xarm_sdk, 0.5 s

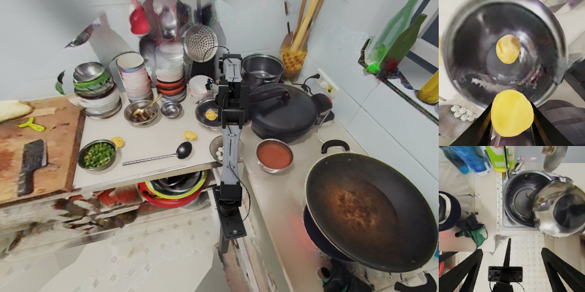R 276 -320 303, 45 2 -89, 2 -100 -1, 92. L 102 721 113, -7 9 -99, 74 67 1, 52. Camera -111 1 778, 15 60 -79, 97 -24 1
right.set_servo_cartesian([276.1, -320.1, 303.4, -179.5, -26.5, 0.9])
right.set_gripper_position(850)
left.set_servo_cartesian([101.6, 721.0, 113.2, 179.4, -6.4, 131.9])
left.set_gripper_position(475)

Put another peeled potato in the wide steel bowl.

right.set_servo_cartesian([276.1, -320.0, 303.6, -179.5, -26.5, 0.9])
left.set_servo_cartesian([89.2, 718.8, 37.7, 180.7, -5.0, 131.3])
left.set_gripper_position(261)
